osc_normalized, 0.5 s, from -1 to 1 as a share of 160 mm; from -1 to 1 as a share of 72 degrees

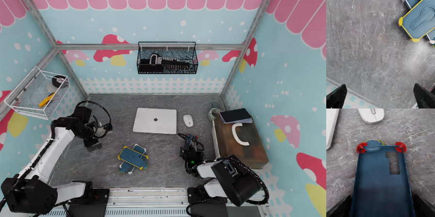R 260 -257 13, 75 -13 -64, -17 -99 0, 93. L 249 276 177, 23 -9 -97, -89 -41 -17, 100. Camera -115 -71 896, 63 -1 -78, -1 -100 1

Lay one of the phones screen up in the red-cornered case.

[-0.002, -0.002, 0.100, 0.000, 0.002, -0.004, -0.88, -0.002, 0.000, -0.003, -0.002, 0.001, 0.000, -1.00]
